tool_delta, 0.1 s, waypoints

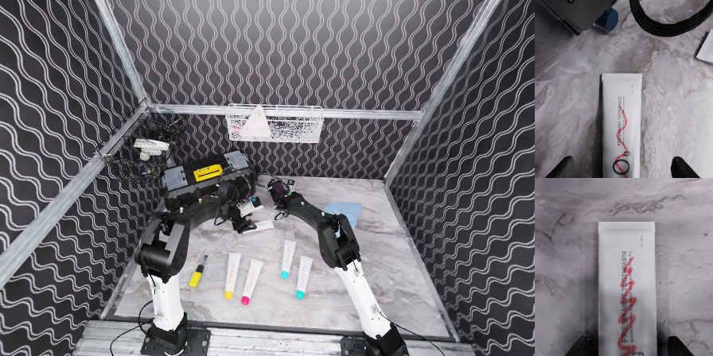R 106 820 635, 22 76 61, 95 -3 -31, 54. L -61 767 508, 63 75 19, 31 -1 -95, 64. Camera 838, 0 71 70, 100 -1 0

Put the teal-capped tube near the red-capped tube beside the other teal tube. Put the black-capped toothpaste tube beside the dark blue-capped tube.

R526498473501500500501 L500500499500500500501
